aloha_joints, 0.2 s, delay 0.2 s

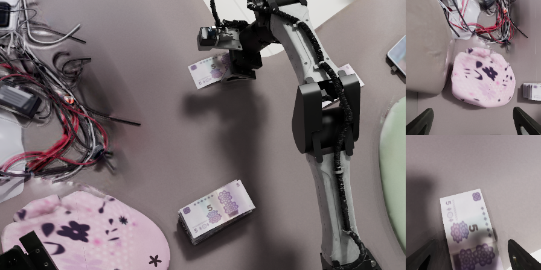R joints -17 151 136 -69 -34 -82, 528 -258 30, 24 52 -82, 92 -39 2, 86. L joints 13 78 99 -83 7 10, 283 245 305, 48 -2 -88, 1 -100 2, 94. Camera 113 32 950, 29 -17 -94, -50 -87 0
[0.227, 1.364, 1.720, -1.445, 0.121, 0.183, 1.00, -0.290, 2.632, 2.369, -1.212, -0.600, -1.437, 0.91]

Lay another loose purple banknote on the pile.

[0.227, 1.364, 1.720, -1.445, 0.121, 0.183, 1.00, -0.291, 2.635, 2.374, -1.216, -0.600, -1.430, 0.91]
